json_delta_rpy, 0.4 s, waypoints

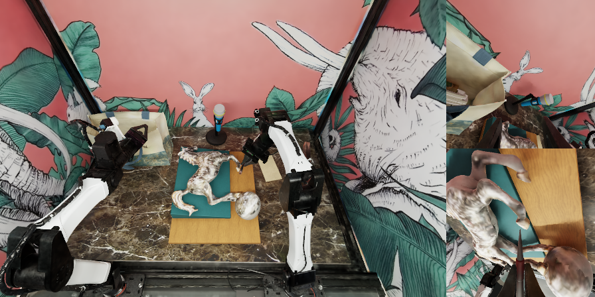R 393 -146 189, -8 47 -88, -40 -82 -41, 8. L 454 239 302, 96 -23 -16, -3 -65 76, 43. Camera -123 -61 900, 64 0 -77, 1 -100 1

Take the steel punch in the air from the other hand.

{"right": {"position": {"x": -34.0, "y": 47.3, "z": 28.2}, "rotation": {"roll": 7.9, "pitch": 11.0, "yaw": -7.5}, "grip": 0.00}, "left": {"position": {"x": -29.0, "y": -37.0, "z": 5.8}, "rotation": {"roll": 9.1, "pitch": -12.7, "yaw": -11.4}}}
